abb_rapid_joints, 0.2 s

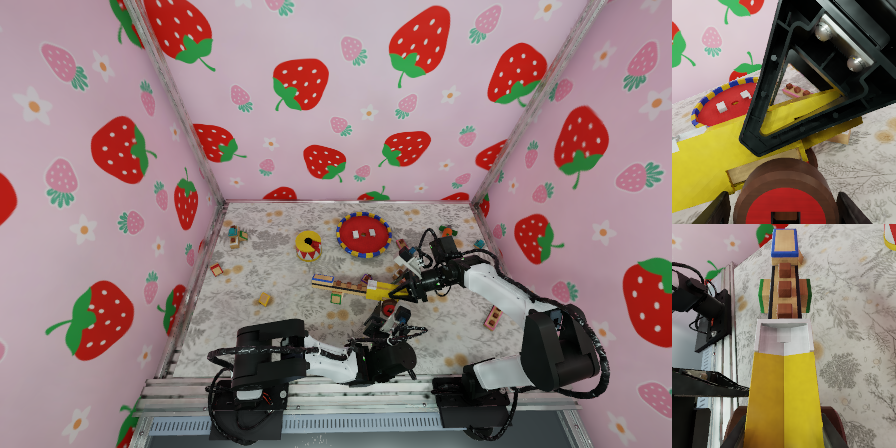R joints 13 83 51 -40 -61 -34, 236 -96 167, -6 89 -46, 83 -21 -51, 38. L joints -84 105 48 26 -62 -13, 188 -83 144, 92 -31 -23, -37 -90 -24, 62. Camera -114 86 904, 63 -2 -78, -2 -100 2
T_ROB_R: MoveAbsJ [13.0,83.3,51.3,-39.5,-61.3,-34.2], vmax, fine, tool0;
T_ROB_R: g_MoveTo 37.9;
T_ROB_L: MoveAbsJ [-83.6,104.6,48.5,25.8,-62.4,-12.8], vmax, fine, tool0;
T_ROB_L: g_MoveTo 62.3;

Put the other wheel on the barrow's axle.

T_ROB_R: MoveAbsJ [12.9,82.9,51.0,-38.0,-60.3,-34.0], vmax, fine, tool0;
T_ROB_R: g_MoveTo 0.0;
T_ROB_L: MoveAbsJ [-85.3,103.2,47.8,24.5,-63.5,-14.8], vmax, fine, tool0;
T_ROB_L: g_MoveTo 63.3;
